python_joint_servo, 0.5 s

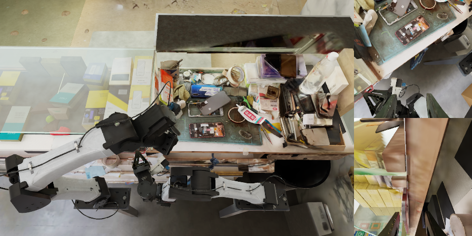R joints 88 155 77 76 68 90, 179 187 -6, 94 33 -1, 0 -3 -100, 35. L joints -62 72 76 -62 -5 -28, 155 43 236, 32 -43 -85, -57 -80 19, 40. Camera -118 25 887, 47 0 -88, 1 -100 1
right.servo_j([1.528, 2.710, 1.341, 1.334, 1.191, 1.574])
right.gripper.move(0.035)
left.servo_j([-1.090, 1.262, 1.329, -1.081, -0.085, -0.496])
left.gripper.move(0.040)

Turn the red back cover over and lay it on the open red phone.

right.servo_j([1.523, 2.711, 1.371, 1.339, 1.174, 1.579])
right.gripper.move(0.036)
